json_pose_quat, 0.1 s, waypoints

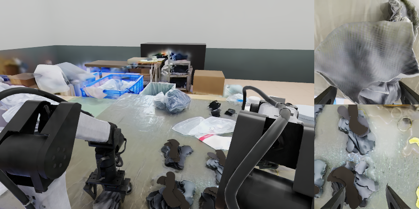R 354 -257 171, 46 0 -89, 1 -100 0, 59. L 240 182 41, -2 2 -100, 14 -99 -2, 91. Camera -170 -83 560, 90 22 -37, 23 -97 0
{"right": {"position": [0.354, -0.257, 0.171], "rotation": [0.000, -0.972, -0.005, -0.236], "gripper": 0.059}, "left": {"position": [0.240, 0.182, 0.041], "rotation": [0.010, -0.998, -0.068, 0.012], "gripper": 0.091}}

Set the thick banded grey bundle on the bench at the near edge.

{"right": {"position": [0.354, -0.258, 0.171], "rotation": [-0.004, -0.972, -0.005, -0.235], "gripper": 0.060}, "left": {"position": [0.250, 0.181, 0.086], "rotation": [0.004, -0.998, -0.068, 0.009], "gripper": 0.092}}
